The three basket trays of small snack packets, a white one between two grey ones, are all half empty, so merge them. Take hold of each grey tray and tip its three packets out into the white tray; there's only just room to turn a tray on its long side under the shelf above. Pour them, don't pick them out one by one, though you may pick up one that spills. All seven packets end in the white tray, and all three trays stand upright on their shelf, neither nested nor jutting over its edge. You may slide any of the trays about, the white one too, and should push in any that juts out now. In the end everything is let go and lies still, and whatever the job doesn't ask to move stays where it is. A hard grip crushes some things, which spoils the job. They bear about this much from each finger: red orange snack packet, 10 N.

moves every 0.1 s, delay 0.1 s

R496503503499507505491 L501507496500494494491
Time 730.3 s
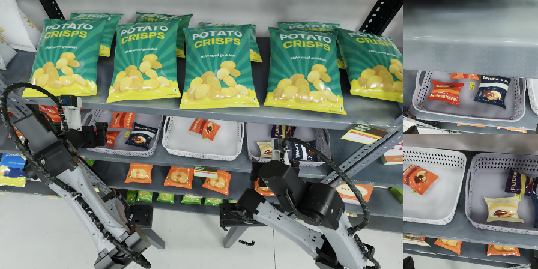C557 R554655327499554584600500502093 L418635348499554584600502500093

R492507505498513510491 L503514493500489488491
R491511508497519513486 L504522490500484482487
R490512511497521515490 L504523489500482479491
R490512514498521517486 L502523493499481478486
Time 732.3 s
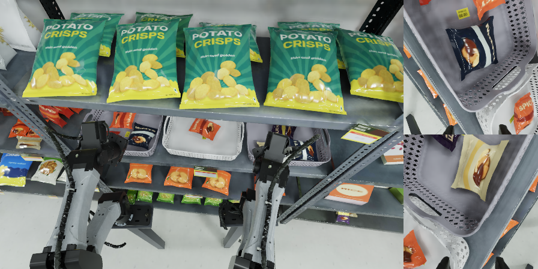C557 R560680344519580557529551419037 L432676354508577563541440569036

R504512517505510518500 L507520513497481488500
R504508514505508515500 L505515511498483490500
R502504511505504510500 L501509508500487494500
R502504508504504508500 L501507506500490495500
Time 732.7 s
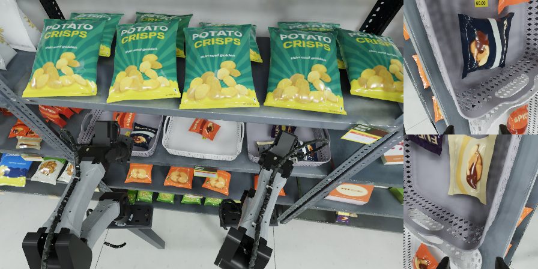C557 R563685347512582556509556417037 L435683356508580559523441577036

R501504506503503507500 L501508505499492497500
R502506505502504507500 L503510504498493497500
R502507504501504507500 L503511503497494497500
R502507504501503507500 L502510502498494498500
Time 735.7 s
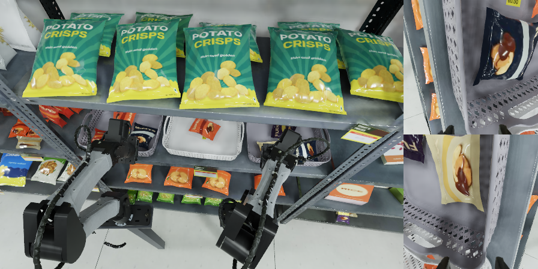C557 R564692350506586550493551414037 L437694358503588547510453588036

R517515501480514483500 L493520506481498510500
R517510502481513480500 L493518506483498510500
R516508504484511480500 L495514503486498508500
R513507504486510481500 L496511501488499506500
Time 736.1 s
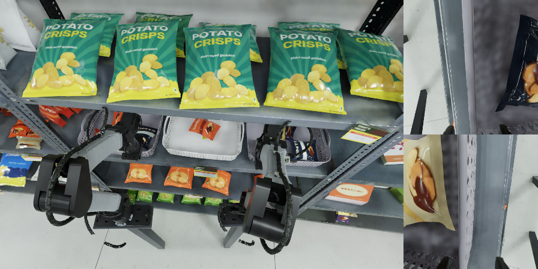C557 R564702350518595525493527404037 L436703361494596526512475596036

R510504504490507484500 L497503499493499504500
R508501504493505487500 L497499499496499503500
R508496503497503491500 L498497498498499502500
R507494503499502493500 L498497498
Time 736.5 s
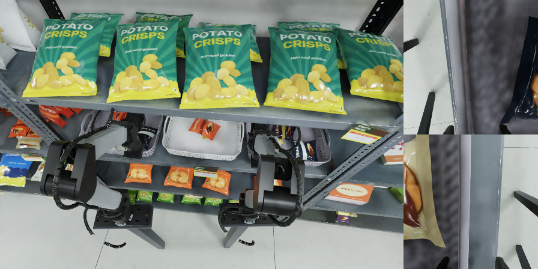C557 R564706351529595513492515402037 L435705362491597521513480597036

R507492502500501495500 L498497498
R506493502500501495500 L498497498
R505493502500501496463 L498497498498500501464
R505493501499501496463 L498498498498500501464
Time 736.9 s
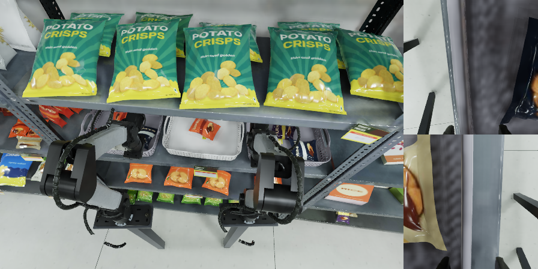C557 R564706351531594513491516402026 L435705361490597521512481597025

R505493500499501496485 L499499498498500501486
R505494500499500496500
R505494500499500496500
R505494500499500496500
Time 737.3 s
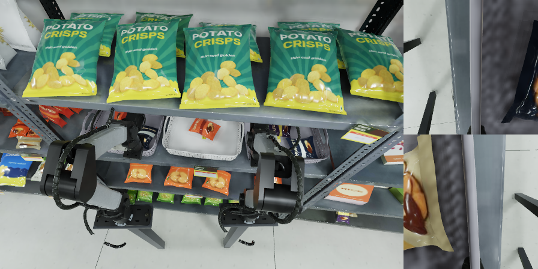C557 R564706352530594513491516402003 L435705361490598520511482598003

R505494500499499496497
R504494501498498496497 L500499500499502501498
R508494501498492496497 L497500500499507501498
R511494501498487496497 L494500499499512501498
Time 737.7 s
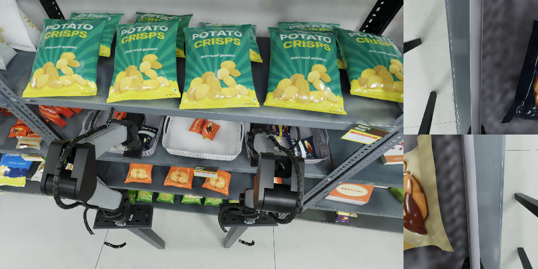C557 R564706351530594513491516402003 L435705361490598519511482598003

R518494498499480496497 L488500496500519501498
R524493494500474496497 L483499493500524500498
R528493492501472496497 L479499489500528500498
R528493493502470496497 L478499487500530500498
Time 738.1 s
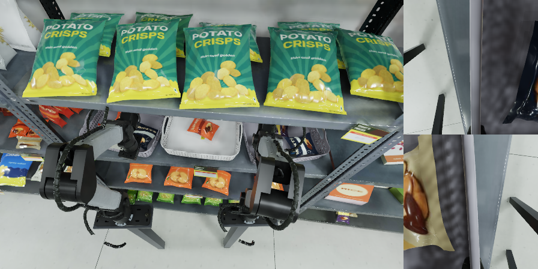C557 R569706348528595514505514401003 L431705360492598519525484596003

R527493496503470496497 L477500487501531500498
R526493498504469496497 L476500488502531499498
R526493498505468496497 L476501488502531499498
R526493498506467497497 L478501489502532499498
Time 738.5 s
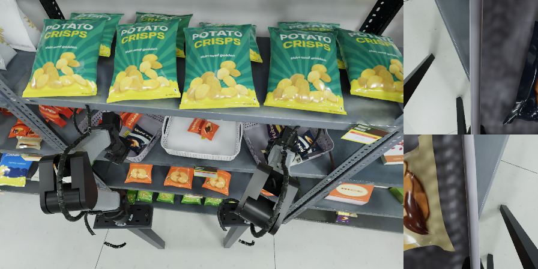C557 R578706342524595519524513404003 L421704356496598519545485588003

R525493498506467497497 L479501490502532499498
R525493499506466496497 L479501491502532498498
R527493501506466497497 L478501492503532498498
R531492499505467497497 L477500494503531498498
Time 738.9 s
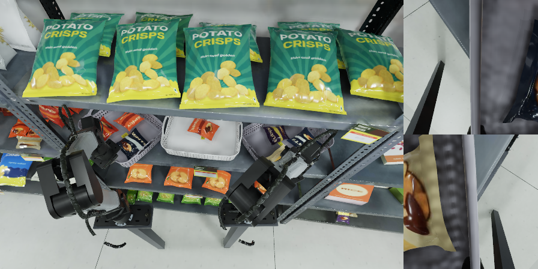C557 R586706336519595525545514412003 L411704352500598520563484576003

R533492499505470497497 L478499496502530499498
R532493498505472497497 L479499498502528499498
R525493501505478497497 L485499499502521499498
R519493503505484498497 L489500500502516499498
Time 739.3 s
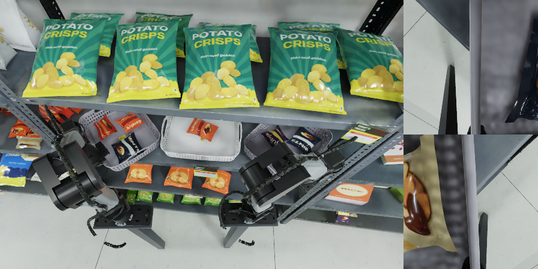C557 R596706332512595528564514424003 L401704350504598519577484562003

R511493506505490499497 L496499501502510499498
R507493508506495499497 L499499501502507499498
R504493509506497500533 L502499501502505498534
R504493509506498500533 L502499501502504498534
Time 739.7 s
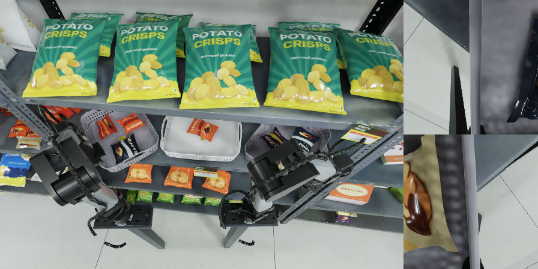C557 R600706331510595529570514430008 L399704350506598519581484556008

R503494508505498500522 L502500502502502498522
R503495506504499500500 L501499503503501499500
R502495505504499500500 L501499503503501499500
R502495505504499500500 L501499503503501499500
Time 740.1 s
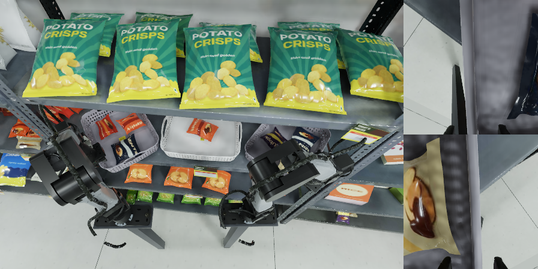C557 R600705332511594531570515431035 L399705349506598518583485554035

R499496504503498501500 L503500501502501498500
R495497503502498503500 L504500498501501497500
R493483497502497503500 L504486494500501497500
R490469491501497503500 L503473491500501497500
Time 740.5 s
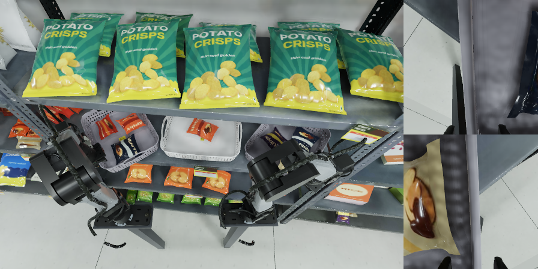C557 R600705332510594531570515431035 L400704349507598517583485553035

R494463490500494497500 L499466492502504502500
R495464491499490491500 L497466493503507506500
R490476492495485488500 L501477491502513510500
R487484491492482487500 L504485491501517512500
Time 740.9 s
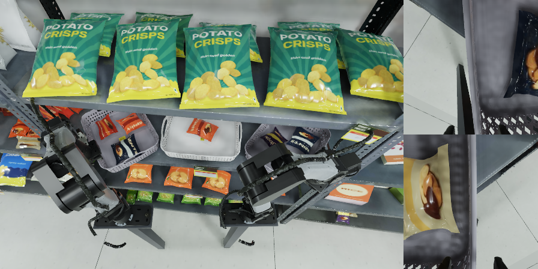C557 R600696329515594531574510434035 L398695347504598518586488550035

R484489492490480486500 L508490492501520513500
R480494493489479487500 L513495492501521513500
R479497495488478488500 L516500491500521512500
R480498495487478488500 L516501492500521512500
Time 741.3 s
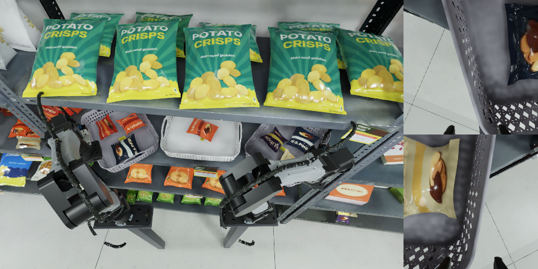C557 R597691327526593528585492448035 L400691345493598519595501533035

R481499497487478488500 L515500494500521511500
R482499497486479489500 L514500495500521511500
R483499498486479489500 L515500496501521511500
R484499499486479489500 L516501496501521511500
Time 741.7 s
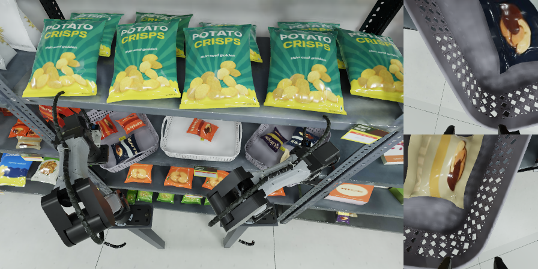C557 R591690328533591524592474470035 L405689344485596522599513511035

R484500498486479489500 L516500497501521510500
R485500498486479489500 L516500498501520509500
R486500499486479489500 L510502498501513506500
R486501499486479489500 L505504498500507503500
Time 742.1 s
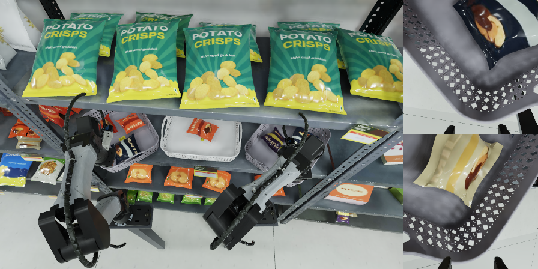C557 R587689329540589522592460495035 L411688343479594527596524489035

R486501499487479489500 L502505498
R487501498487479488500 L502505499
R488500499487479488500 L502506499
R488500500487479487500 L502506500
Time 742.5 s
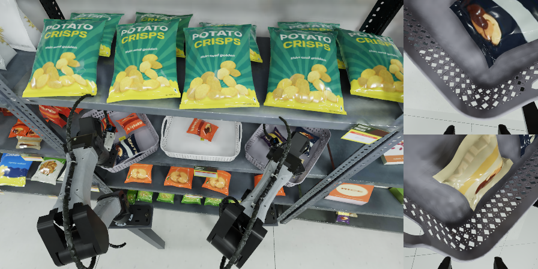C557 R582688331546586523584450521035 L411688343478594527595527486035

R489500500488481488500 L503506500
R490502499489483490500 L503505500
R493502498491487492500 L503506500
R494502498493488493500 L503506500
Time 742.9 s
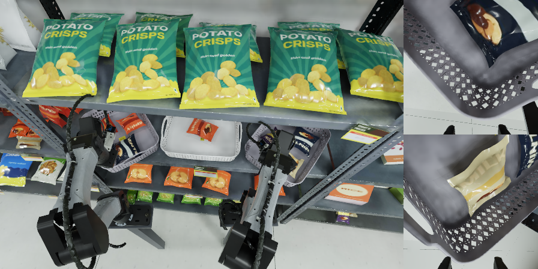C557 R578688333551582526570443543035 L411688343477594527595527485035

R494502499494489493500 L503506500
R493502500494489494500 L503506500
R493503501494489494500 L503506500
R495502499495493496500 L502504501
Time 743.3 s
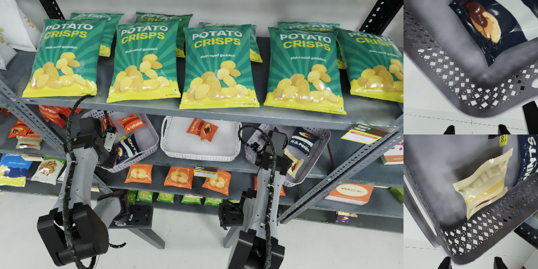C557 R576688334552580529561441553035 L411688342478594526595527485035

R498502497496496497500 L501501503503501499500
R500501496497499498500 L501499504503501499500
R500502496 L501498504503501499500
R499502496 L501499504
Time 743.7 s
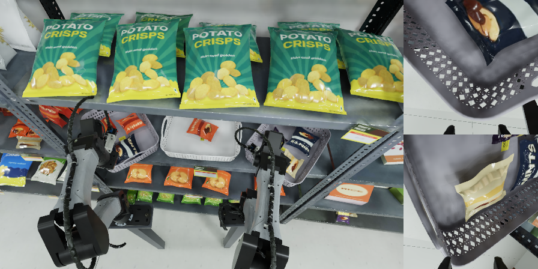C557 R576688335553579529557441557035 L411689342478594526595527484035

R499502496 L501499503
R499502496 L501499503
R499502496 L501499503
R499502496 L501499503
R499502497 L501499503
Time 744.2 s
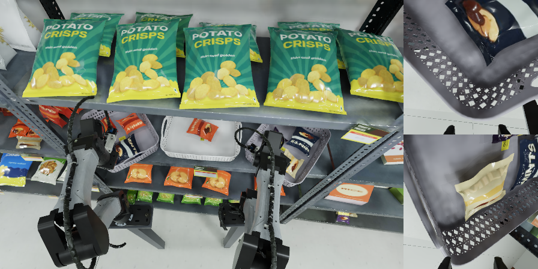C557 R576688334554579529557441557035 L411689342478594526595527484035

R499502497 L501499503
R499501498
R500501498
hold
